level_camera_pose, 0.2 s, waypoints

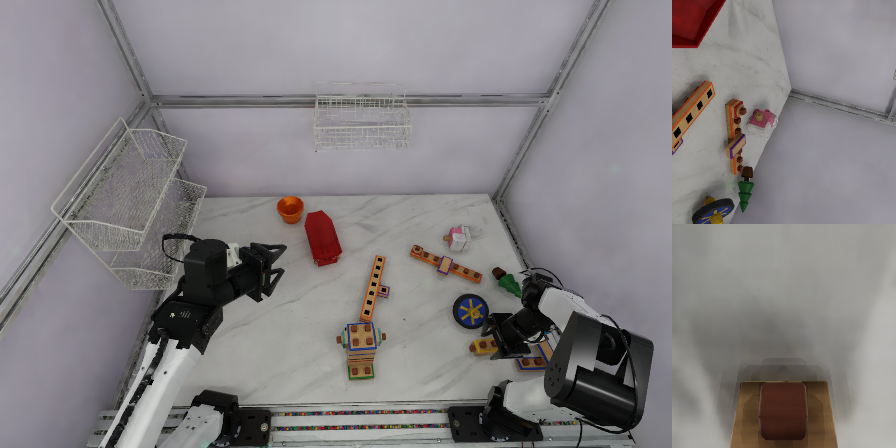R 403 847 305, -26 97 -2, 11 1 -99, 55. L -119 591 399, 58 41 71, 15 -90 40, 55. Camera 878, 0 76 65, 100 0 0
R601712326474597498511501401055 L470648350558541571515410540055

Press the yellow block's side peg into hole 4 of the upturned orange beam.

R600715327474597497512500401055
